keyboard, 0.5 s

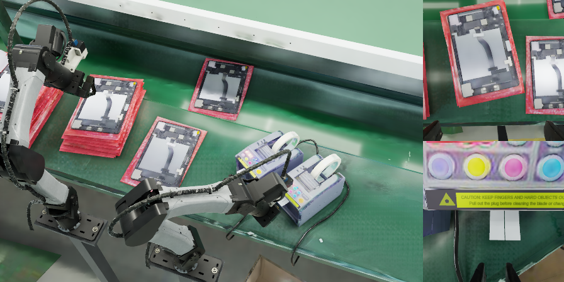R 148 1110 557, 39 86 32, 61 2 -79, 20. L -396 895 839, 16 89 44, 94 1 -35, 93. Camera 1203, -1 81 59, 100 1 0

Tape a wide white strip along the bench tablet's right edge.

R> d11 r4 w8
